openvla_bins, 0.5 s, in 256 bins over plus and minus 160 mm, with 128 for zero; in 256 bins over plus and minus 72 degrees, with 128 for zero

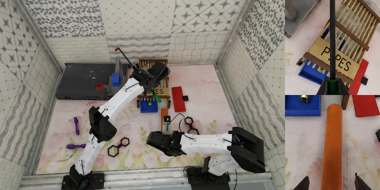R 122 201 901, 4 -15 99, 100 -2 -4, 67. L 28 -52 912, -1 -2 100, 81 -59 0, 17. Camera 928, -2 -57 -82

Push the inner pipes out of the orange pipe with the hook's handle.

129 128 128 128 128 127 189 128 128 128 128 128 128 0
